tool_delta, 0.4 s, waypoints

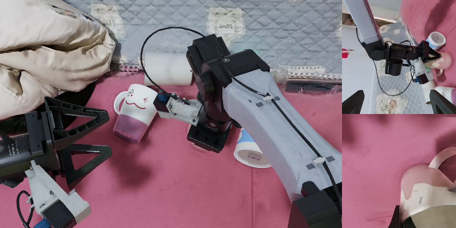R 68 655 219, -10 99 -6, 39 9 92, 5. L -97 453 154, 93 18 32, -11 97 -22, 92. Camera 744, 0 92 38, 100 0 0

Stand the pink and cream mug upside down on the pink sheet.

R500477440510535514495 L499500500501500500500
